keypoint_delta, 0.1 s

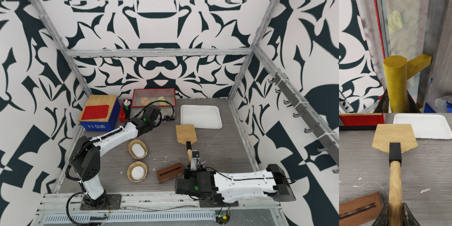R 116 748 265, -4 61 79, 100 2 4, 19. L -116 692 557, -6 53 84, -5 84 -54, 21. Camera 884, 0 78 63, 100 0 0

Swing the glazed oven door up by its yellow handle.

R501497502522488512485487510 L498467519506509493504502500
